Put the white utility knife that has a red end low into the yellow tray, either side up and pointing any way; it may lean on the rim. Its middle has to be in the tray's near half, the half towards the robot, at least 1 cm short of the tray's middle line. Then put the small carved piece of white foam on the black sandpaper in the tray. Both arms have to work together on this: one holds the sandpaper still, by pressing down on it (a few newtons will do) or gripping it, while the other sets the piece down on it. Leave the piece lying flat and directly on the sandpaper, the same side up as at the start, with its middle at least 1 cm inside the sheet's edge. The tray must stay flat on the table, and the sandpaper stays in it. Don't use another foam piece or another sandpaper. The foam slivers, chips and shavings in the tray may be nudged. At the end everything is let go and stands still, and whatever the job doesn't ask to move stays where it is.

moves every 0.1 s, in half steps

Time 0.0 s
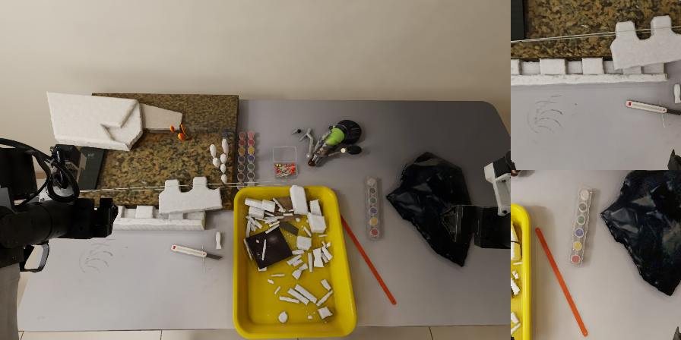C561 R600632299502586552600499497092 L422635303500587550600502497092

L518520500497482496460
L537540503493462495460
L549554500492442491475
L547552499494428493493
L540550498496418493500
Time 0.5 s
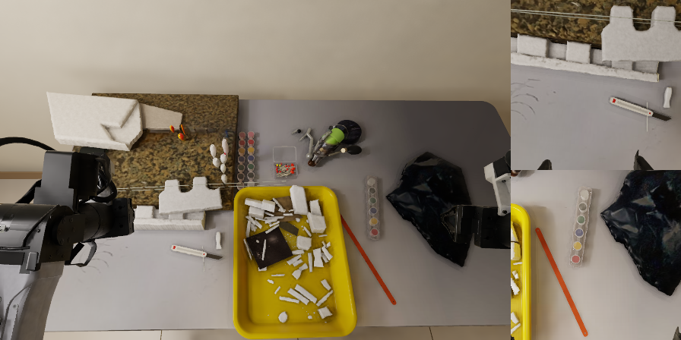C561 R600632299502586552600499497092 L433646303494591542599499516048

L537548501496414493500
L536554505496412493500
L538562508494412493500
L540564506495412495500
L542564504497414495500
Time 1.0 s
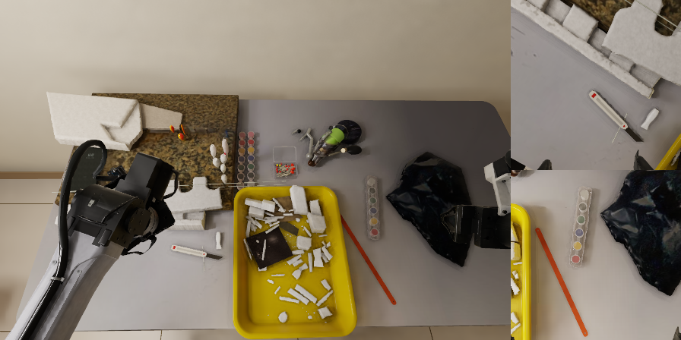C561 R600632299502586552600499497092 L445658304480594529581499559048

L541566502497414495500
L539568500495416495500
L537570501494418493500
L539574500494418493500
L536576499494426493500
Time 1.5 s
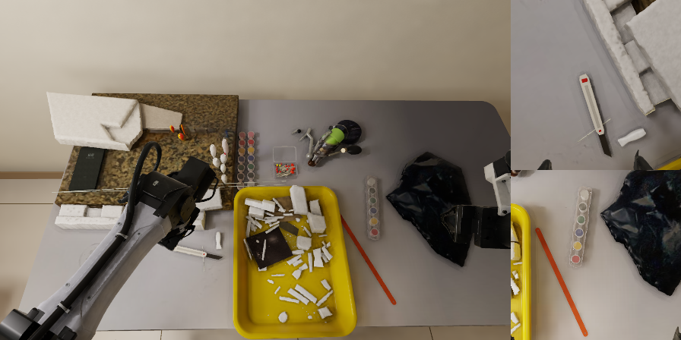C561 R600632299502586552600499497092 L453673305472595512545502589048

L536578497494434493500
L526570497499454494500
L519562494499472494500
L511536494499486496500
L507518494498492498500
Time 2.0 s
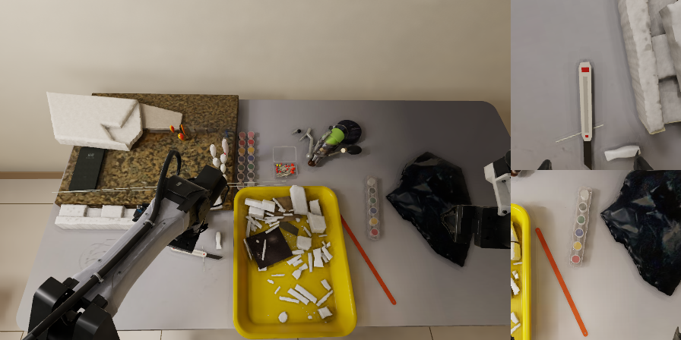C561 R600632299502586552600499497092 L457685305472596505523502597048

L507508496
L507508496
L505508497
L505508497
L504506497
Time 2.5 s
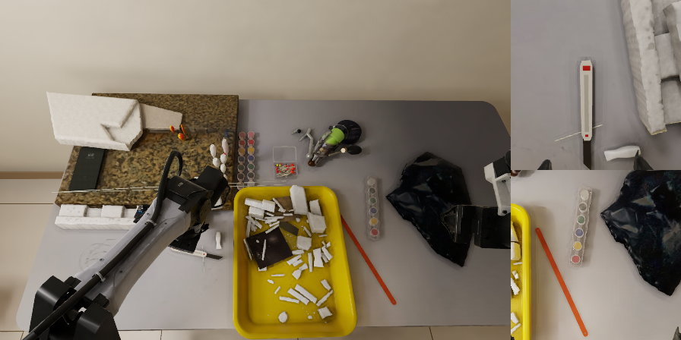C561 R600632299502586552600499497092 L457685304473596504522502598048

L504504499
hold
hold
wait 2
L497526496
L494552493
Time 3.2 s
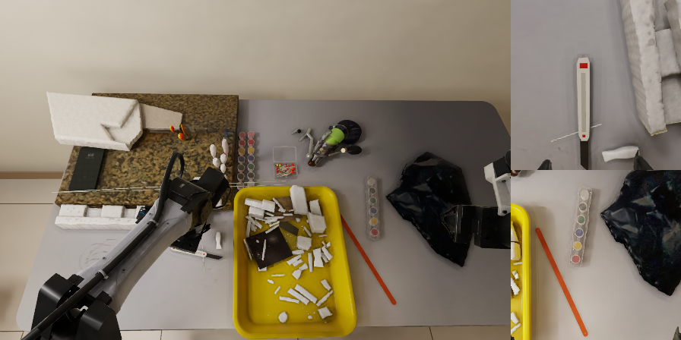C561 R600632299502586552600499497092 L458689305473596505522501598048

L491582484
L488594480498502500500
L488590480
L488580482495502503500
L492562489
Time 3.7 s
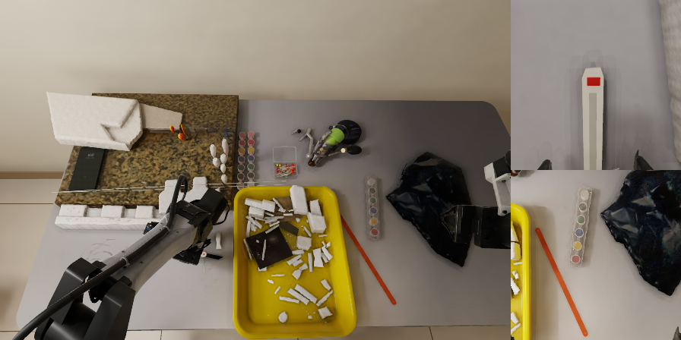C561 R600632299502586552600499497092 L456707302474596505522501598048

L492550491
L495536495
L495528497
L496516499
L495510497
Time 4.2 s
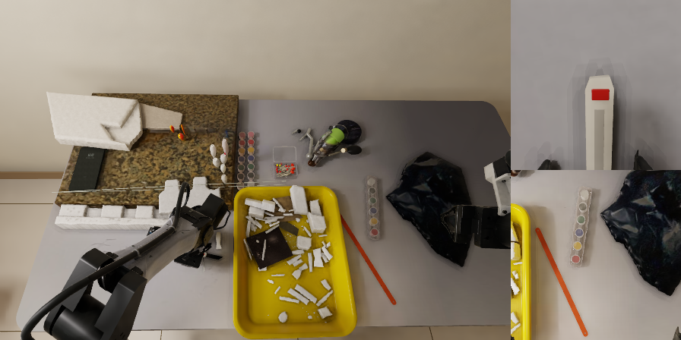C561 R600632299502586552600499497092 L456713302473596504522502598048

L495510497
L495510497
L495510497
L495510497
L495510497
L495510497
L495508497498502500460
L495508497498502500460
L495504495496502501476
L497504496498502500487
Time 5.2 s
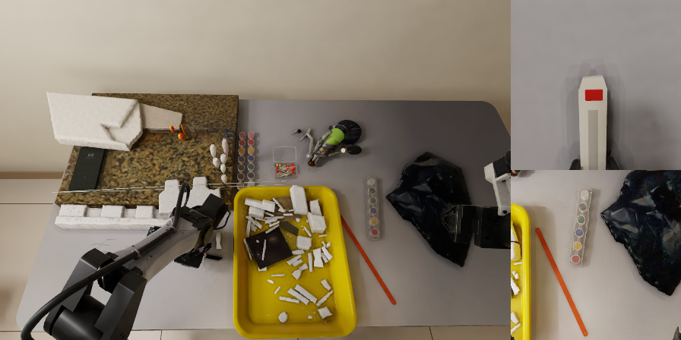C561 R600632299502586552600499497092 L456713302473596505522501598014

L497504496498502500487
L495504497498502500487
L497486496
L495470497
L498452500
L504434509
L511406524511502494490
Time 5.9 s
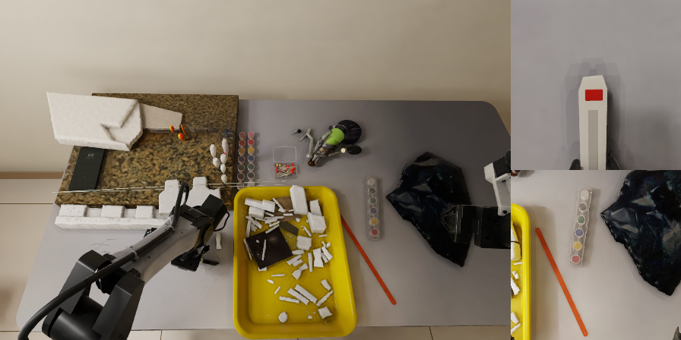C561 R600632299502586552600499497092 L454709298470596498522508597014

L512386530513502493490
L531374520513508493490
L547370511513514493490
L584402489514526491490
L611432473514534491490
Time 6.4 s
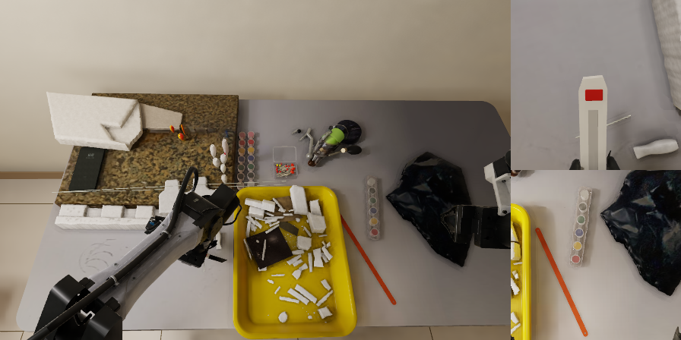C561 R600632299502586552600499497092 L463691296471596503533507594014

L626458456511538494490
L627468454507536494490
L627478454505534495490
L627486452503534495490
L627492452503534495490
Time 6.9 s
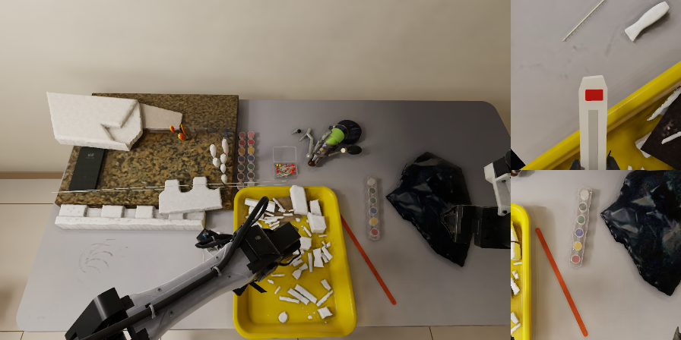C561 R600632299502586552600499497092 L491689284476596513560504580014

L627494452503534495490
L604530460502524498490
L583564469502514498490
L546582487
L518582498
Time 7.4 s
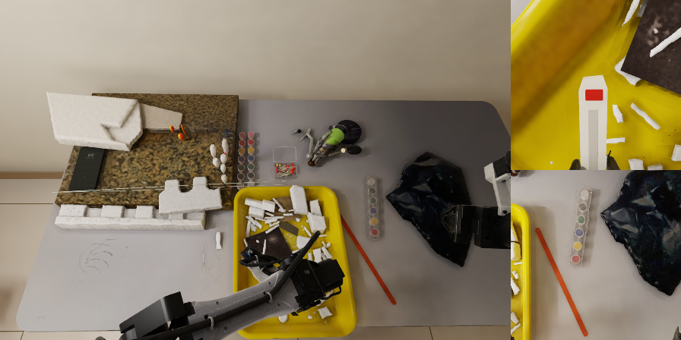C561 R600632299502586552600499497092 L510700277480596518571501570014

L496568499
L492556500
L494540501
L494532501
L494518501
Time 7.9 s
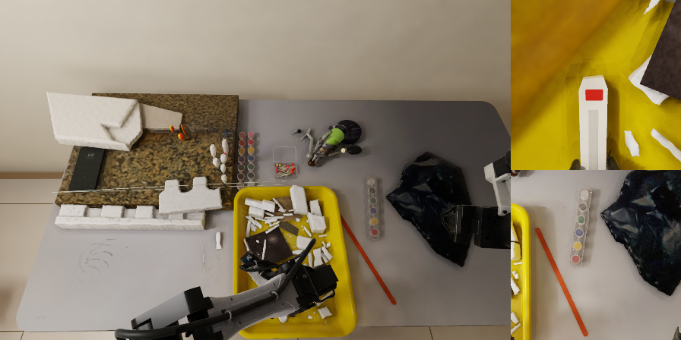C561 R600632299502586552600499497092 L509711277479596518571502570014

L494508501
hold
hold
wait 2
R476514493504492499460 L498502502500500500518
R454530483507486496460 L498502502500500500518
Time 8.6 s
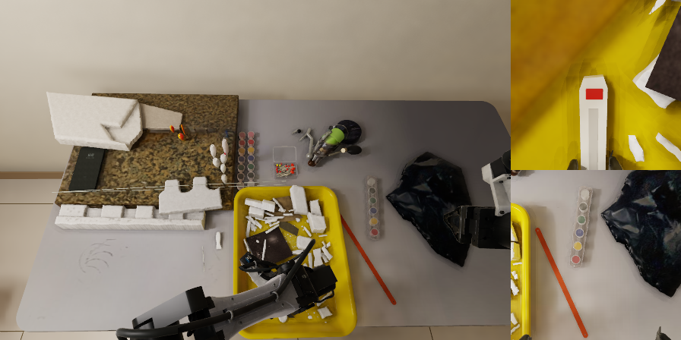C561 R598635299501585552600499499062 L509711276479596517571503570023

R422546469513478495460 L500492502502500498514
R406548458519474494460 L505482503503500495500
R399556453519472494460 L509462504506500489500
R401562453517474492479 L516442507509500482500
R403568454517476492500 L514404509507504482500
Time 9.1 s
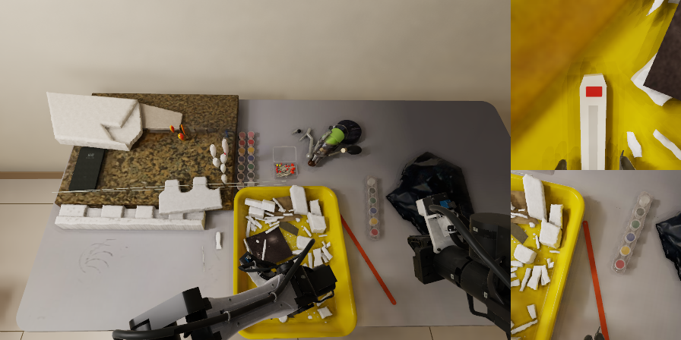C561 R574648291488578561596495526000 L509709276481596518571501570029

R408568458517480492500 L512374510503510485500
R410568461519482492500 L492366532497528486500
R413566465521484492500 L479370557492546481500
R416568468521486492500 L442406585489558484500
R419566474523488493500 L425440595487568486500
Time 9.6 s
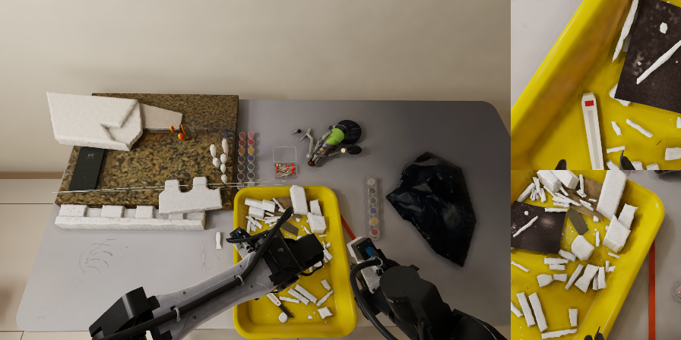C561 R549664281473571565586487550000 L501691286488598515581501559029

R419568482523488493500 L413468593484576491500
R420572488523486491500 L407486586482582493500
R421576494522484489500 L408490582482584493500
R426580497520482488500 L412486581484584491500
R441568500516490489500 L428488570486576493500
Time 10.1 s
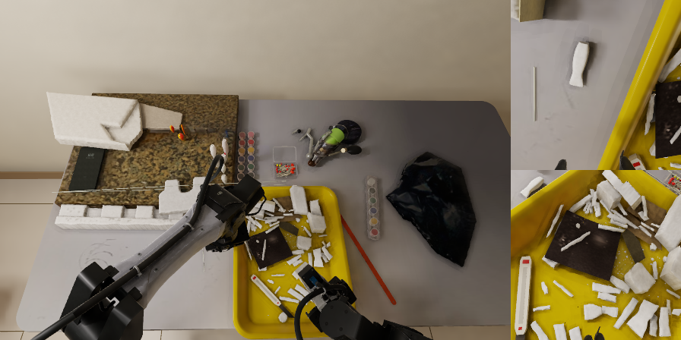C561 R528680278462563568576479562000 L480691304494600504597505524029

R451556502510496488500 L446490564490568492500
R464542505509500492500 L468498551496552491500
R471532506507504494500 L476504542498536492500
R487516505505504497500 L491496528503522493500
R499506504504504497500 L500490522503514493500
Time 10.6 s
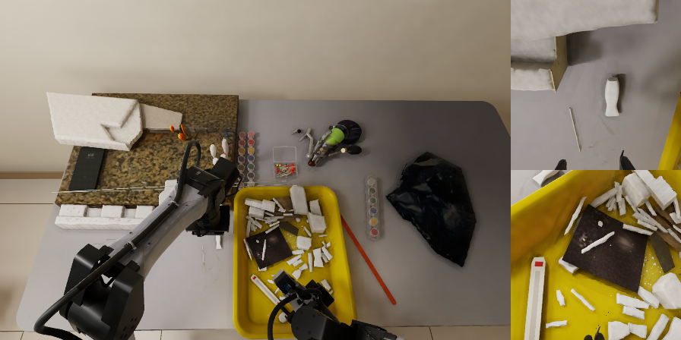C561 R520689278464564568573474563000 L472694310495600499600505500029

R501492506505504503500 L508484519505508493500
R501492506505504503500 L508484519505506493500
R501492504504504501500 L506484519507504494500
R503494504504504501500 L506484519507502494500
R503494504 L505486515505502495500
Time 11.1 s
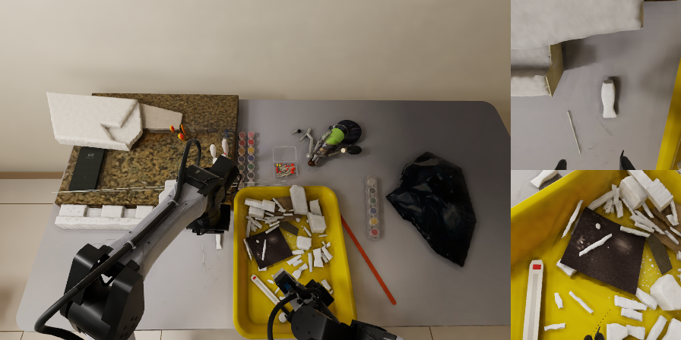C561 R520688278464563569573473562000 L472693312497600500600503497029

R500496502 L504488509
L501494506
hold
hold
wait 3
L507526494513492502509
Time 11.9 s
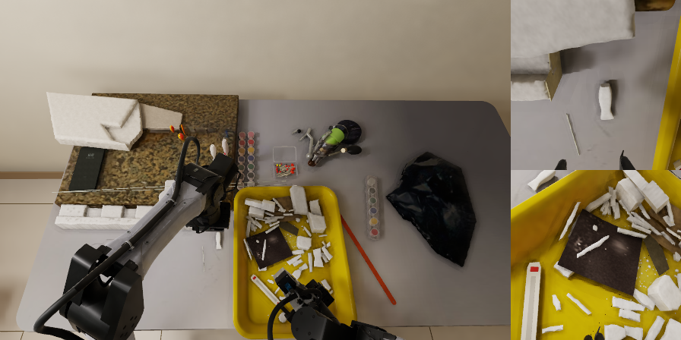C561 R521688279464562570574473561000 L473693314499600503600501497032

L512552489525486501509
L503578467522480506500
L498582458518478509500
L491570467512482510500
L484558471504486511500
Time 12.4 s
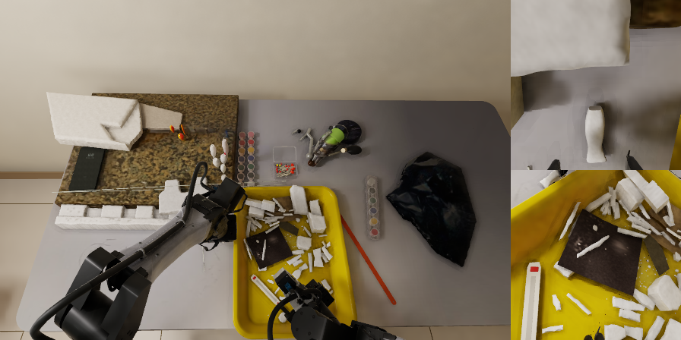C561 R521688278464562570574473561000 L477707313501598518600498505037

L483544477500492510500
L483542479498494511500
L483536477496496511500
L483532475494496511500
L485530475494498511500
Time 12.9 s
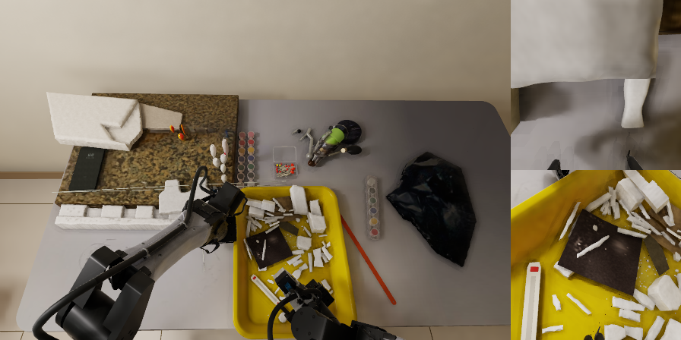C561 R521688278464562570574473561000 L477710314501598521600497507037

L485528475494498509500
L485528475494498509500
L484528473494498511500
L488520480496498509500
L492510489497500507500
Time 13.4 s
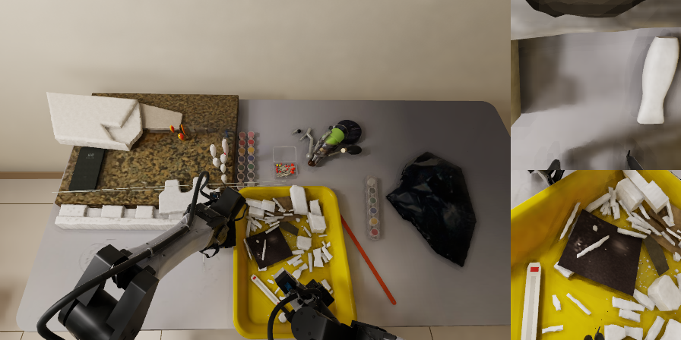C561 R521688278464562570574473561000 L475713311498598519600501508037

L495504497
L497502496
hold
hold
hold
